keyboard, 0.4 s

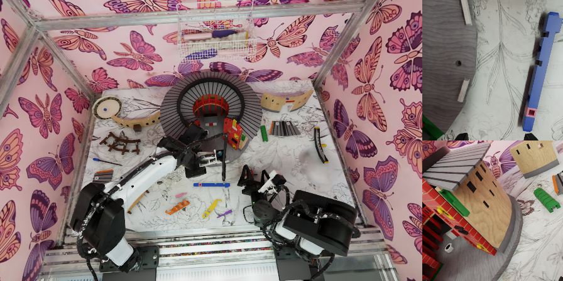R 155 760 247, -2 13 99, 83 55 -5, 88. L -46 767 263, 29 95 10, 17 5 -98, 38. Camera 869, -1 90 44, 100 1 0

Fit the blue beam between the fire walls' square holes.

R> x1 L> a16 f17 s20 k2 e4 j2 x1
